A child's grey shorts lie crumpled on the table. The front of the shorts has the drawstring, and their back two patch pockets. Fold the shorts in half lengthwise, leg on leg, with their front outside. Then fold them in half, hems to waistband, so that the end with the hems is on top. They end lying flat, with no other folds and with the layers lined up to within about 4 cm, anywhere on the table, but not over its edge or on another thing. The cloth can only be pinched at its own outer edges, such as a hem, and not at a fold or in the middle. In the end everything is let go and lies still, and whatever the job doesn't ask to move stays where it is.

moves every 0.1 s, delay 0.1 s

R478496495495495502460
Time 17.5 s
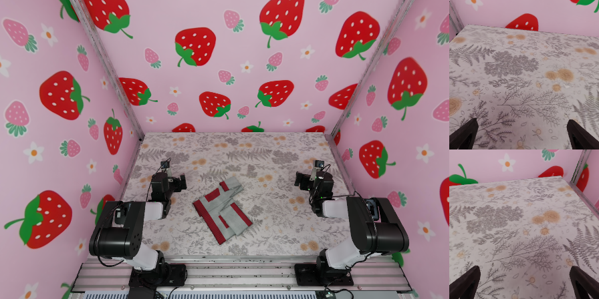C551 R597703379512545588599504484094 L438703379500547588600494503094

R455491490489489505460
R437486485485485506467
R432482484484485507487
R434492477481486506494
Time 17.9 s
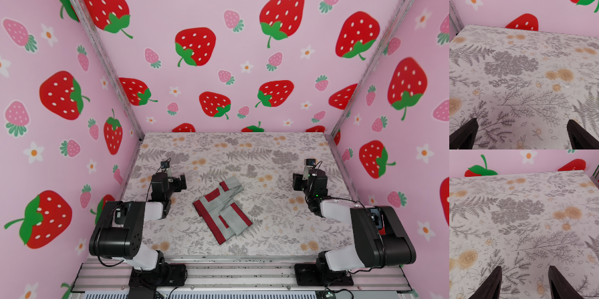C551 R583699377500552586600506496045 L438703379500547588600494503094

R435503470477487504500
R438507465476488502500
R439504465477488501500
R442502463478490500500
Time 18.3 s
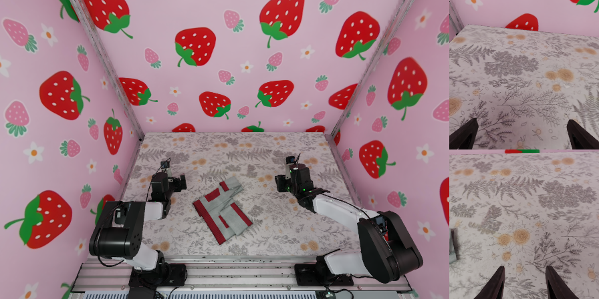C551 R559697370482566573598511514042 L438703379500547588600494503094

R444503462479491498500
R446509459479491495500
R449512458479492493500
R452512457480492492500
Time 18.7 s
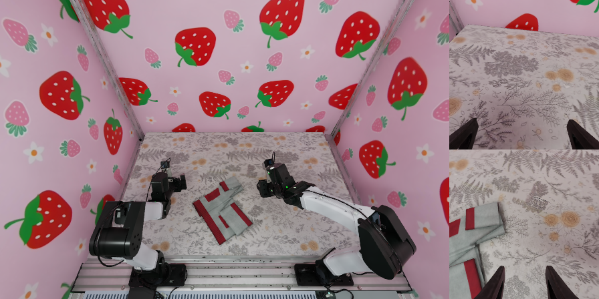C551 R538697359472578555595515527042 L438703379500547588600494503094

R453511457482493491500
R455511455483493490500
R456512453484493488500
R459514452485493487500
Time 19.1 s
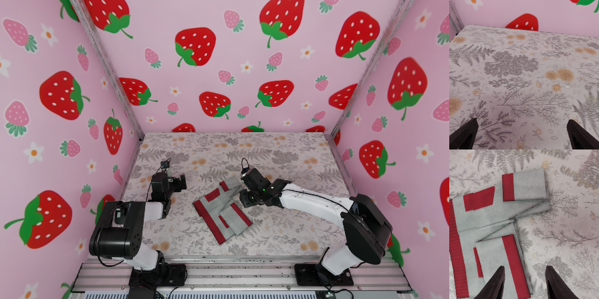C551 R519700346472589537592514538042 L438703379500547588600494503094

R461515451486492486500
R463518450487492485500
R464519448488492484500
R466520447489492483500
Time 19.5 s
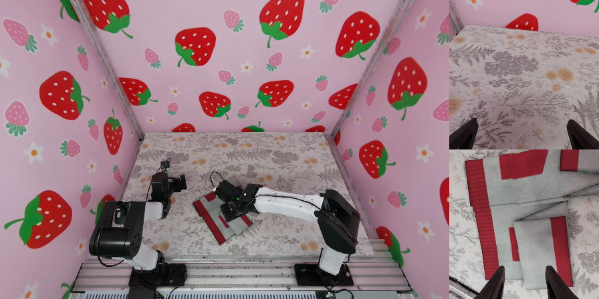C551 R504704333477594524588510546042 L438703379500547588600494503094

R468521445489492482500
R484514462492496486500
R500508479495499489500
R513501492497502492500
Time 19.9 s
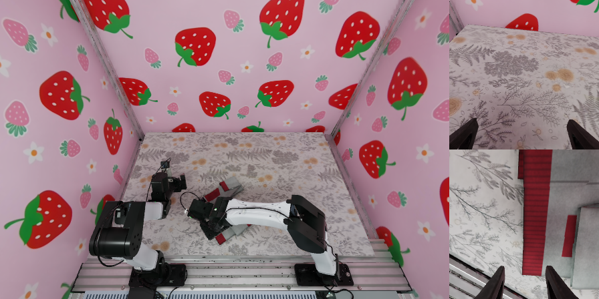C551 R488711316488598513582503557042 L438703379500547588600494503094

R512499499498503494500
R508498501499502496500
R506498501499502497500
R504499501
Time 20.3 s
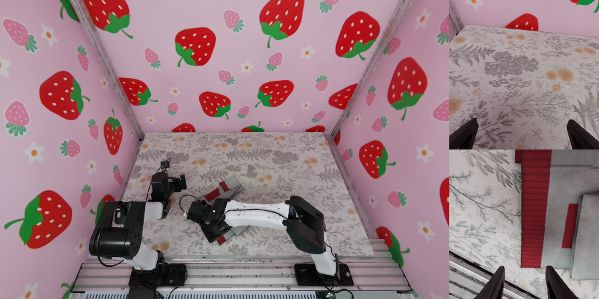C551 R490711315492599511583501556042 L438703379500547588600494503094

R504500501
R502501500
R501502500
hold
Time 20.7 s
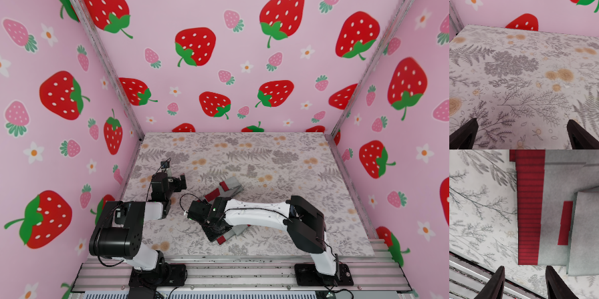C551 R491710315493599511583500555042 L438703379500547588600494503094

hold
hold
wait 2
R499503500500500500495
R498506500500500500495
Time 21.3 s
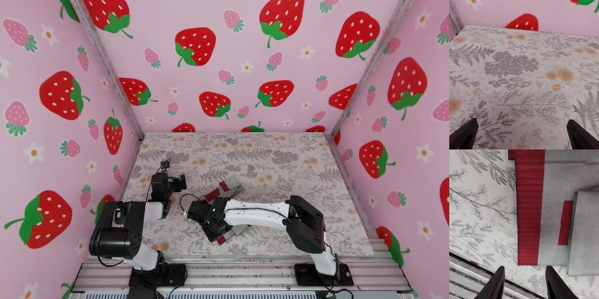C551 R491710315494599511583499555042 L438703379500547588600494503094

R498507500
R498508500
R498508500500501501500
R498508499
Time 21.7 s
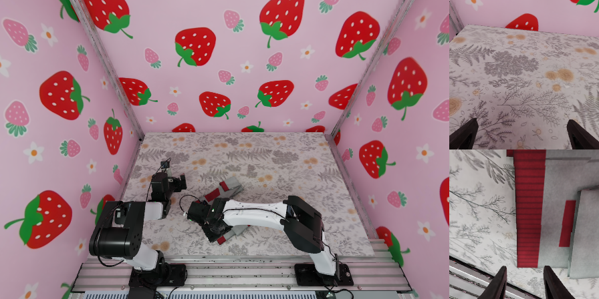C551 R491712315495599510584499555038 L438703379500547588600494503094

R499510499
R500512498500501500500
R501512498
R502513497
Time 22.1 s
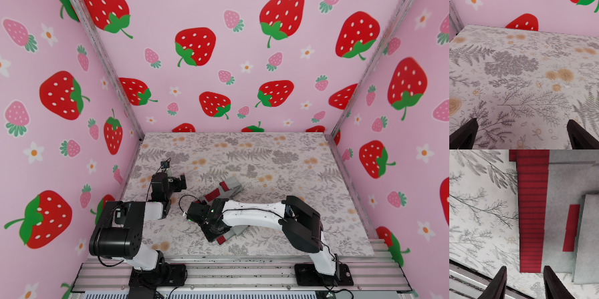C551 R490713315494599511584500554038 L438703379500547588600494503094

R502514497500501499500
R502513497
R502514497
R502514497500501499500
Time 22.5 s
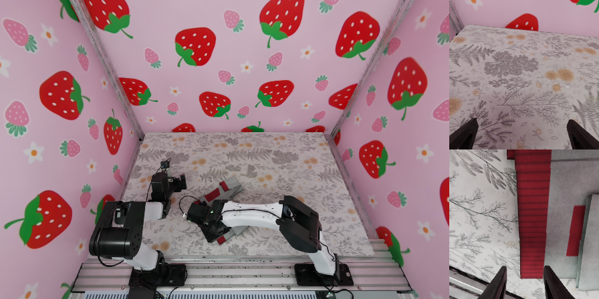C551 R489716316494599511585500553038 L438703379500547588600494503094

R503513498
R503513498
R503513498
R503514498
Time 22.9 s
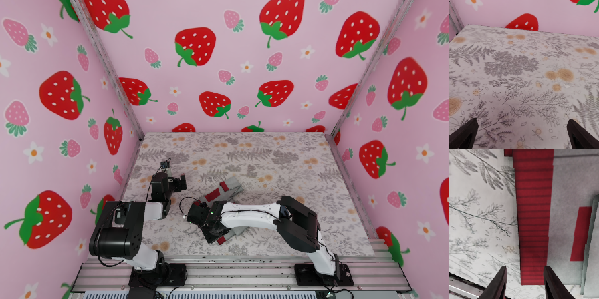C551 R489718316494599511585500552038 L438703379500547588600494503094

R503515498
R504515498
R504515498
R504514498
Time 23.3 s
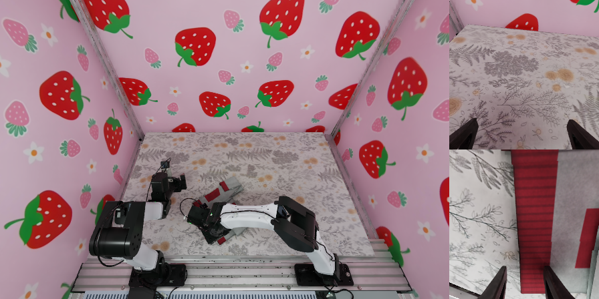C551 R489721316494599511585500552038 L438703379500547588600494503094

R503514498
R503512498
R500500500
R500500500500500500500
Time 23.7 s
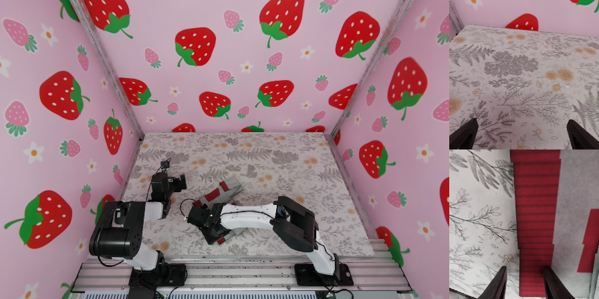C551 R489722316494599511585500552038 L438703379500547588600494503094

hold
hold
hold
R500500497500500500462
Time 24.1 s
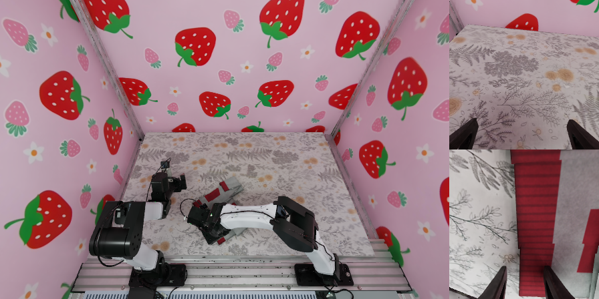C551 R489722316494599511585500552038 L438703379500547588600494503094

R501500496500500500462
R503501497500500500484
R505501498500500499489
R505501498500500499489
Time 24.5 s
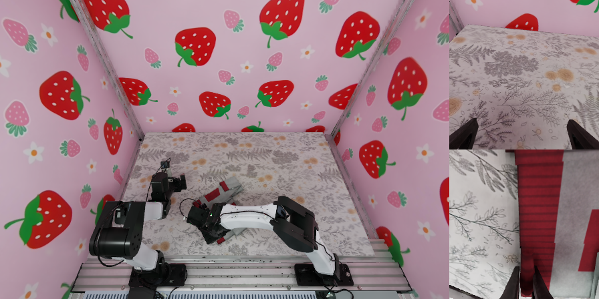C551 R488721316493599511586501552012 L438703379500547588600494503094

R505501498500500499489
R505501499
R505501499
R504500499
R504500499
R504500498
R504500498
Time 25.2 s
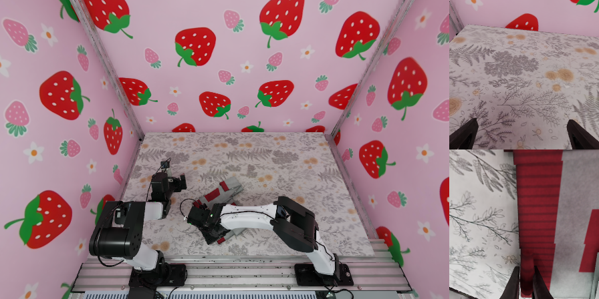C551 R488722316492599511586501552012 L438703379500547588600494503094

R504500498
R504500498
R504500498
R504500498
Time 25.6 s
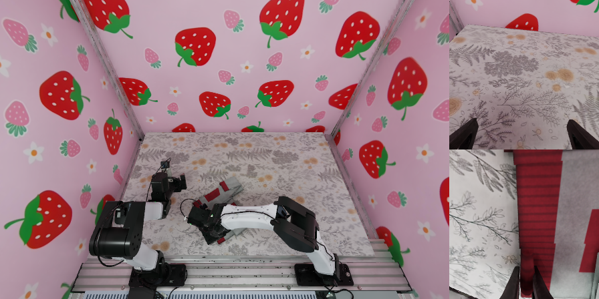C551 R488722316492599511586501552012 L438703379500547588600494503094

R504500498
R504500498
R503500499
hold
R497500500
R497500501
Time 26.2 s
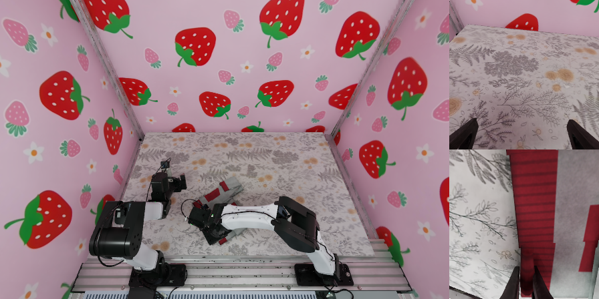C551 R490722315494599511586499552012 L438703379500547588600494503094

R497500501
R497500501
R497500501
R497500501
R497500501
R497485501
R497471501
R499457507502497501490
R498446513505495503490
